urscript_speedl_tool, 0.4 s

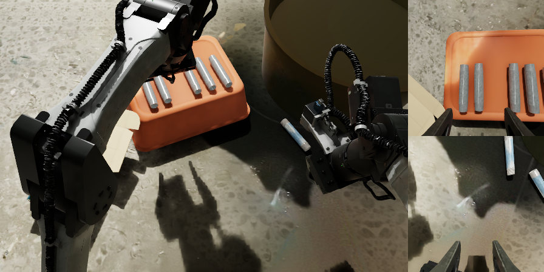R 225 552 254, -10 96 27, 92 -1 39, 38. L -84 514 482, -23 84 49, 93 3 38, 60. Camera 720, 1 86 51, 100 -1 0

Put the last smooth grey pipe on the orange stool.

speedl(in_tool([0.000, 0.000, 0.000, 0.00, 0.00, 0.00]), a=5) # right
rq_move(149) # right
speedl(in_tool([0.002, -0.001, -0.001, 0.01, 0.01, 0.00]), a=5) # left
rq_move(91) # left
